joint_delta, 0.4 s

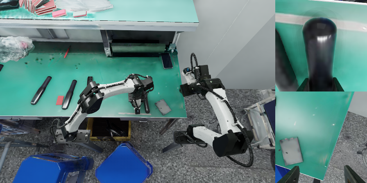R joints 8 63 59 -61 -5 -11, 247 -317 177, 40 14 -91, 33 -94 1, 64. L joints -60 132 110 -66 0 115, 225 -28 32, 1 -1 -100, -8 100 -1, 33. Camera -168 -17 951, 45 -2 -89, 0 -100 2

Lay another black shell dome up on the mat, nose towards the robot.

R500500500500500500499 L495516483526499516485
